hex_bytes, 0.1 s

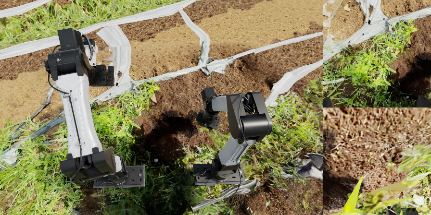R 225 914 411, 2 100 5, 90 0 -43, 26. L -221 563 432, 0 87 49, 100 -1 2, 95. Camera 1237, 1 87 49, 100 -1 0

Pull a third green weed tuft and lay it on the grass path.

7DD8A682C8007F888FFFF800800800800800800000
